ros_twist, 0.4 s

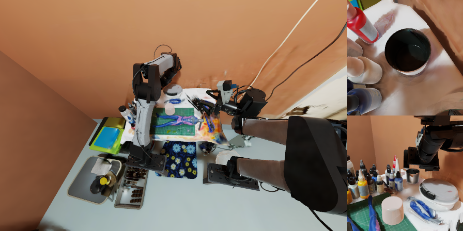R 288 -62 200, 43 90 -1, 90 -43 -1, 92. L 478 241 107, 13 64 -75, 93 -34 -13, 77. Camera -81 -1 548, 57 17 -80, 17 -98 -9

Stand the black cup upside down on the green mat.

right_twist: {linear: {x: 0.000, y: 0.000, z: 0.000}, angular: {x: 0.00, y: 0.00, z: 0.00}}
right_gripper: {position: 0.092}
left_twist: {linear: {x: 0.018, y: 0.013, z: -0.028}, angular: {x: 0.05, y: -0.11, z: 0.23}}
left_gripper: {position: 0.078}
